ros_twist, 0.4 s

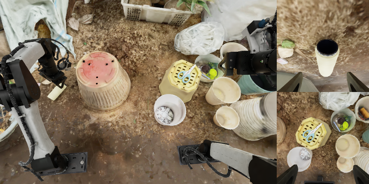R 279 -353 400, 46 0 -89, -1 -100 -1, 94. L 404 406 71, -26 18 -95, -58 -82 0, 75. Camera 42 1 801, 36 -6 -93, -7 -100 4

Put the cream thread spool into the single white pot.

right_twist: {linear: {x: 0.000, y: 0.000, z: 0.000}, angular: {x: 0.00, y: 0.00, z: 0.00}}
right_gripper: {position: 0.094}
left_twist: {linear: {x: 0.001, y: 0.000, z: -0.036}, angular: {x: 0.00, y: 0.00, z: -0.01}}
left_gripper: {position: 0.076}
